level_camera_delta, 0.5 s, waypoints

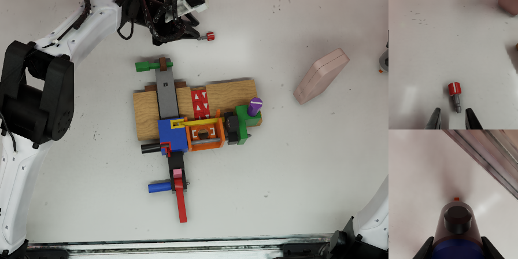R 465 774 427, -1 100 -1, 67 0 -74, 50. L 31 813 492, 81 59 5, 6 1 -100, 25. Camera 854, 4 95 31, 100 -4 0

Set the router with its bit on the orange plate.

R500500500500500500457 L510526501498500502501
